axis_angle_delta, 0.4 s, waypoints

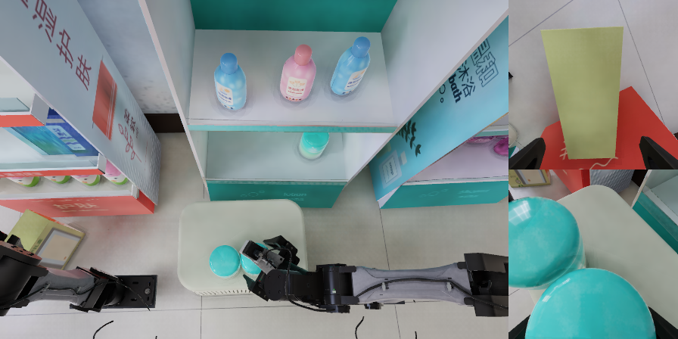R 67 -44 94, 39 58 -71, 84 -54 2, 91. L 118 582 82, 0 1 -100, 46 89 1, 91. Camera -11 -11 955, 34 -3 -94, -1 -100 3

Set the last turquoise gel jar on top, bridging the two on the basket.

right position: -1.1 -2.4 3.9; rotation: -0.94 0.30 0.16 2.0; gripper: 9.2
left position: -0.3 -0.8 0.2; rotation: -0.04 0.02 -1.00 34.2; gripper: 9.2
